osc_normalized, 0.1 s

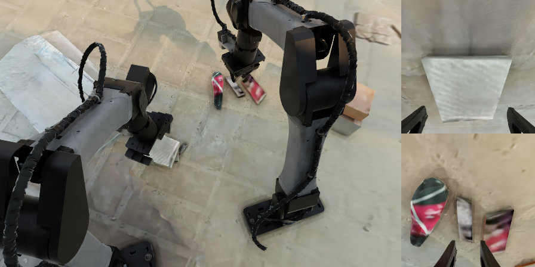R 388 -238 54, -3 2 -100, 18 -98 -2, 29. L 250 39 45, -13 -19 -97, 75 -66 3, 93. Camera -2 15 697, 36 -13 -92, -31 -95 2

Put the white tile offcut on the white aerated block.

[0.002, -0.002, 0.000, 0.000, 0.000, 0.000, 0.35, -0.001, -0.003, -0.017, 0.000, 0.000, 0.000, -0.99]
